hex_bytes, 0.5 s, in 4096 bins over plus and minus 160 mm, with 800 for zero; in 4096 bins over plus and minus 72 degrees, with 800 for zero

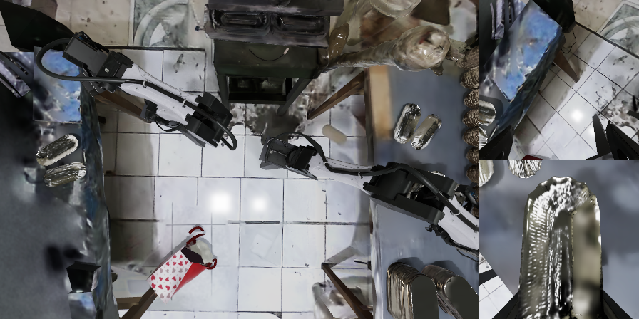R 626 766 -88, 29 88 38, 79 1 -62, 66. L -401 723 302, -55 79 28, 73 28 62, 91. Camera 860, 3 100 6, 100 -3 0

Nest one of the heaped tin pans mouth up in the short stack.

7FE7F87FC800800800A777FA7F28008067FD7F9000
